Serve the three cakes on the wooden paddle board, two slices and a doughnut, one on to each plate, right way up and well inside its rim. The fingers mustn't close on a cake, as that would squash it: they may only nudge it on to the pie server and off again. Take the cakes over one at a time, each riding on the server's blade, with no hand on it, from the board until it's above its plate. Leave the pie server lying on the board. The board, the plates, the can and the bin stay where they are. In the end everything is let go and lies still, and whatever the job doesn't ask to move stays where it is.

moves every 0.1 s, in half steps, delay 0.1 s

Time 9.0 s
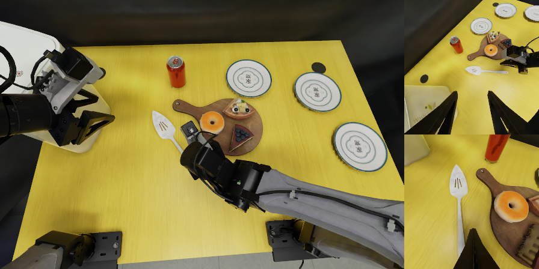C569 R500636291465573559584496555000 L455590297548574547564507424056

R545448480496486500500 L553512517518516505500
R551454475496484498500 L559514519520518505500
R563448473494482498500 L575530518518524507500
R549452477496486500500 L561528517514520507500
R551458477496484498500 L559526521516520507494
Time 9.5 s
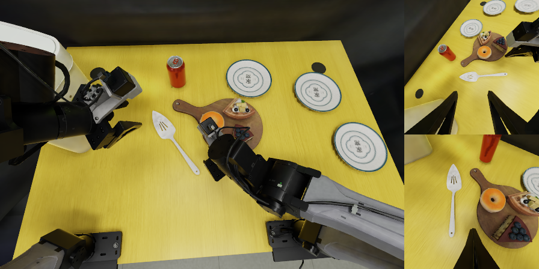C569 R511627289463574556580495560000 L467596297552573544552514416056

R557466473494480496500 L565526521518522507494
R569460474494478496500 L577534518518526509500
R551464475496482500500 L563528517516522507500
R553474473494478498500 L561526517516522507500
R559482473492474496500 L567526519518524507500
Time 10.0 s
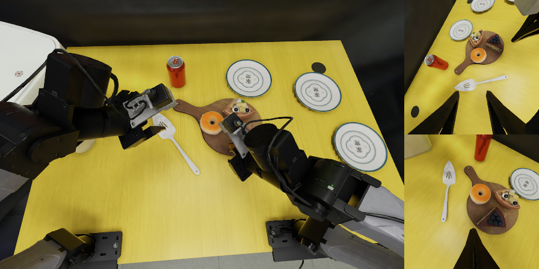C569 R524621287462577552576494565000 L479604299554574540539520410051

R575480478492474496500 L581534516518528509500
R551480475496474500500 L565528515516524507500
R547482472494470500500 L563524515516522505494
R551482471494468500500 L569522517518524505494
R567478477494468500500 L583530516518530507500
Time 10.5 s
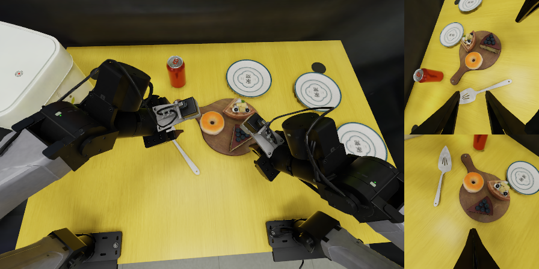C569 R539621286463582544570493571000 L491612300555576535525526407047

R541470476498468502500 L569520515516524505500
R535462476500464504500 L571508520520524503500
R537458478502462504500 L579498524522526501500
R555458483502464504500 L593506523524530501500
R535466484502468504500 L575506518520524501500
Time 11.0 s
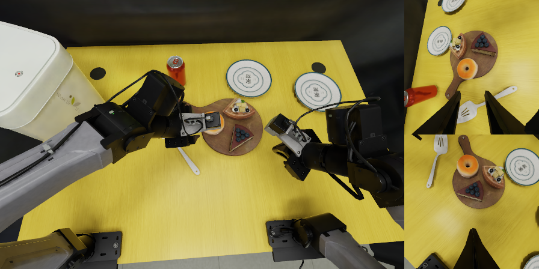C569 R554620285463586536563495577000 L503622301555578529508530405045

R533470480500464504500 L573510516518524503495
R541472482500462504500 L579508520520526503495
R557470487500464504500 L589512521520530503500
R556484491502460502500 L577514514516526503500
R550498493502456502500 L561510511514522501500
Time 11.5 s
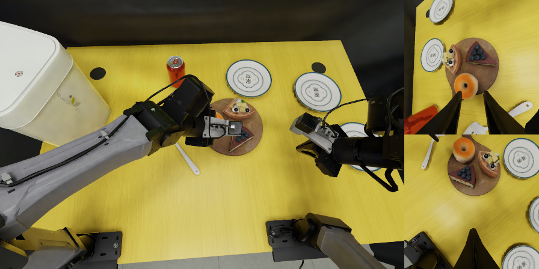C569 R570620285463589527553496585000 L516629302555579525491535407041

R542504498502460502500 L549498512514518499500
R540512506502462502500 L539490510512512497500
R541518514504466500500 L530486508510508495500
R545526518504468500500 L524484505510506495500
R531514514506476498500 L522484505508506496500
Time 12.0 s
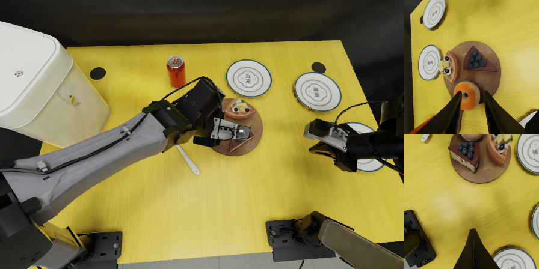C569 R581627285460590515536500593000 L521632303556580523484537409041

R533512520508480496500 L520486505508506496500
R533508526510482493500 L520486505508504498500
R539512528508484494500 L518488505506504498500
R535512526508486496500 L512492503
R531506524510490495500 L504498504
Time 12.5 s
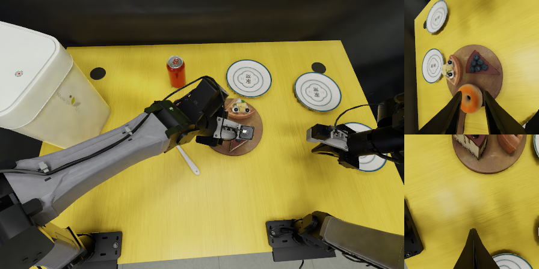C569 R588634287460591508524502597000 L523630304557578524483540410041

R523500521508492496500
R521496521508494498500
R519494519508494498500
R517496519506496498500
R517496517506496498500
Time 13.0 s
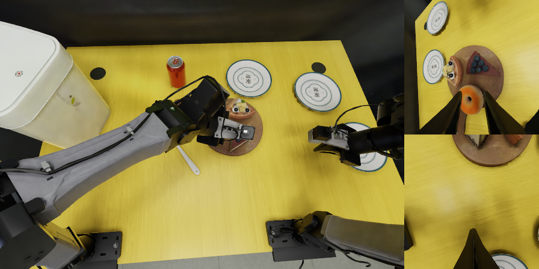C569 R591637289462592507519500598000 L523630304557578524482541410041

R517496519506496498500
R515492517
R511488515
R507486514
R505486512
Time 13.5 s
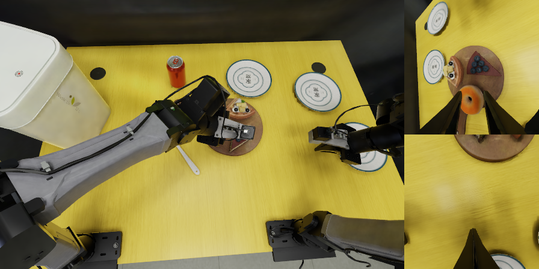C569 R593639289463593506516500599000 L523630304557578524483541410041

R505486512
R503488510
R498490504
R494494500
R494496498
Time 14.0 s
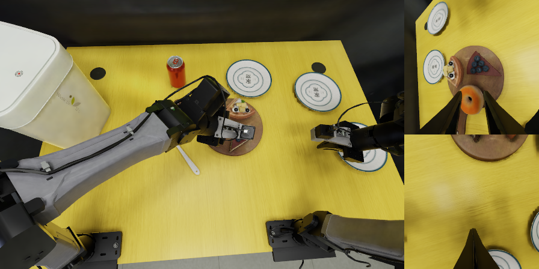C569 R595637291464593508516497599000 L523630304557578524483541410041

R494496498
R494496498
R494496498
R494498498
R496498496
R496500496
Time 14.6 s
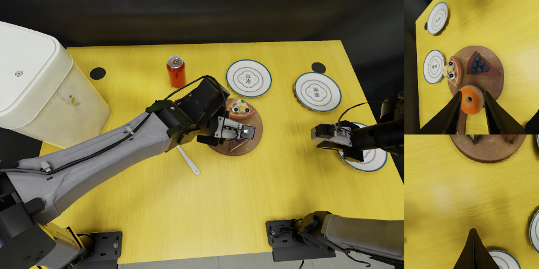C569 R594637292463593509517497599000 L523630304557578524483541410041

R496500496
R498500496
hold
hold
hold
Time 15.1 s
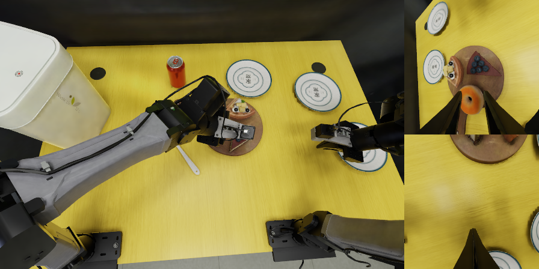C569 R594637291463592509517497599000 L523630304557578524483541410041

hold
R484496501500504502514 L493494510
R466490502500506504506 L487488521
R440482501502512506500 L476480535
R416476500502516508500 L462480548498502500500
R408476499505520510505 L456482548496504500500
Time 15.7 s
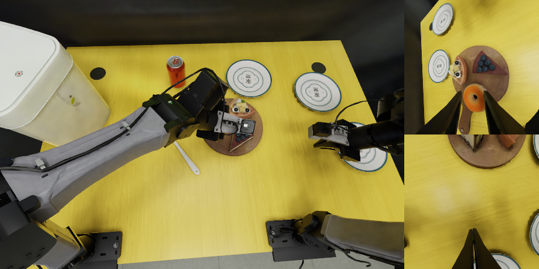C569 R590635292461592509518498598002 L522627308558577527484543411041

R408478503505524512506 L458484544492508500500
R412482506505528512506 L464484538492510500500
R411480515507528512500 L466482536490512501500
R435486517508524510500 L473492517490510501500
R435490521510526509500 L471492518490510501500
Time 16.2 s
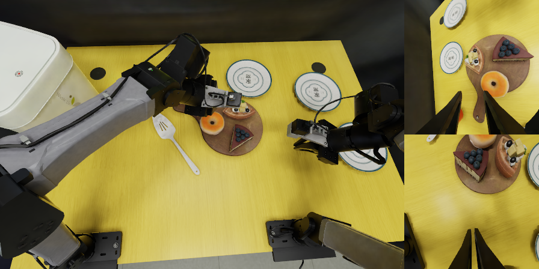C569 R571630290457589512526499597008 L514620322558576529486545412041

R429494524510528509500 L469492520488510501500
R413492524512526509500 L466486532490510499500
R435490529512524509500 L471492521490510499500
R438494533514528509506 L471494516488510499500
R430498536515530511506 L475494515488512499500
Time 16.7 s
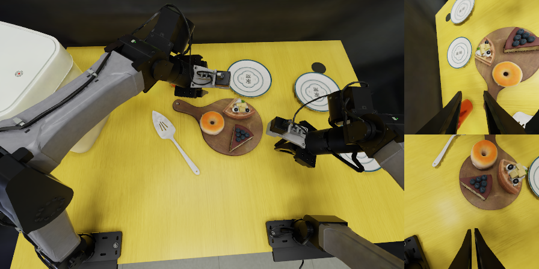C569 R557629289454587516535501594009 L508615332558576529485545412041

R412500535517528511500 L471490523488510499500
R438496539518526507500 L473496513488508499500
R440494547520530507500 L478502501488508499500
R434492549522532509500 L486508493486510499500
R416492544523532511500 L492504494488510499500
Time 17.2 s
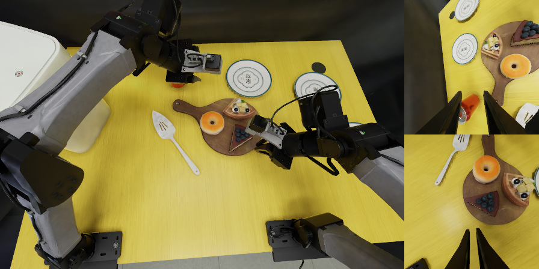C569 R542630289452586519543504590013 L503611339558576528484545412041

R436488547522530509500 L490506497488508499500
R435484553525532511508 L491510488488506499500
R429486556525534513508 L495514482488506499500
R410492551525532515500 L499514482488506499500
R430494550521530513500 L501512482490506497500
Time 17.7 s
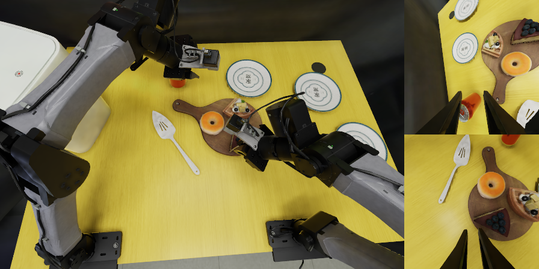C569 R528631289452584526550502586021 L502610341558577527483544412041

R431494552523532515500 L501512484490506497500
R423494552523534517500 L501510488492504496500
R404494549525534519500 L497510490494502498500
R424488550525530519500 L498510494
R423484554527532521507 L498512496
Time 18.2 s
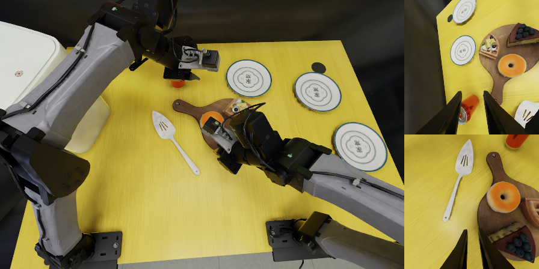C569 R514636289454583531558502582021 L503611339560576523481542411041

R415480556527532525507 L498508498
R396488551527532525500 L498504500
R411474553527528527500
R413464559529530529500
R417458558530530531500
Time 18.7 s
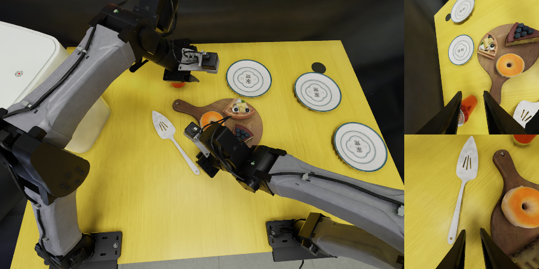C569 R503643290457582537565500576027 L502612338560577522481540410041

R415462552527526529500
R422466546525524527500
R432462546525522527500
R440458545525520527500
R446458541523520525505
